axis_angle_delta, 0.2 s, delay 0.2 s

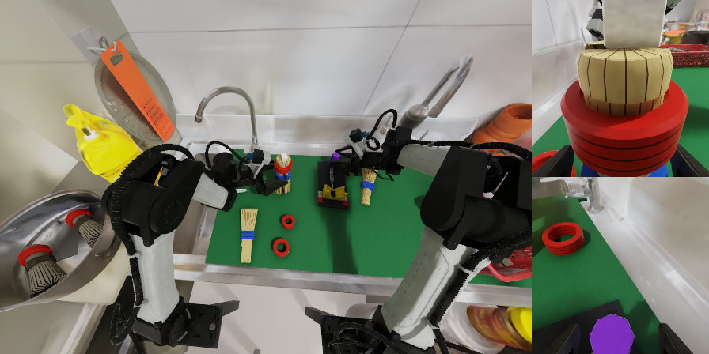R 507 -214 61, 42 81 -41, 89 -46 1, 60. L 406 -16 94, 23 -97 -2, -97 -23 0, 73. Camera 78 -2 556, 55 7 -83, 7 -100 -3

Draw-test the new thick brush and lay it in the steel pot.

right position: -0.1 0.0 -0.2; rotation: 0.23 0.78 -0.58 1.0; gripper: 6.0
left position: 0.0 0.0 -0.2; rotation: 0.22 0.94 0.26 0.6; gripper: 7.2
